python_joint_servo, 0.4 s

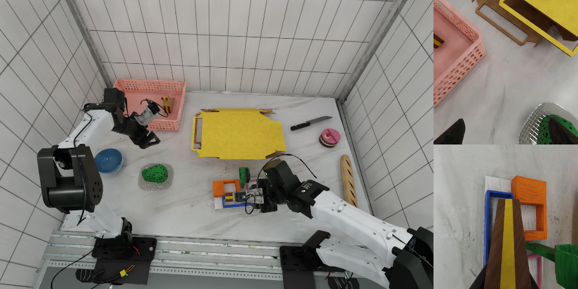R joints 41 59 31 -28 -13 -58, 171 -101 88, 25 53 -81, 92 13 37, 28. L joints 7 93 72 -47 29 49, 371 266 139, 36 -44 -82, -74 -67 3, 91. Camera -145 0 856, 56 3 -83, 5 -100 1
right.servo_j([0.714, 1.024, 0.544, -0.489, -0.234, -1.020])
right.gripper.move(0.028)
left.servo_j([0.122, 1.630, 1.250, -0.829, 0.511, 0.860])
left.gripper.move(0.091)

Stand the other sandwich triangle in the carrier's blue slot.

right.gripper.move(0.000)
left.servo_j([0.202, 1.504, 0.998, -1.058, 0.786, 1.569])
left.gripper.move(0.092)
